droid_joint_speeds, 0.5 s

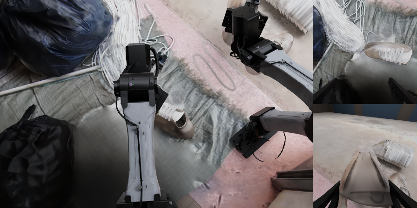R joints -9 70 46 -4 43 17, 330 -420 248, 53 -78 -33, -82 -57 3, 83. L joints -35 102 111 -80 -1 35, 318 30 249, 27 -17 -95, -91 -36 -20, 94. Camera 88 157 933, 24 -19 -95, -62 -78 0

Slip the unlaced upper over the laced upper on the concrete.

[-0.26, -0.05, 0.02, -0.28, 0.10, 0.23, 0.19, -0.06, 0.01, -0.06, 0.00, 0.00, 0.32, 0.00]
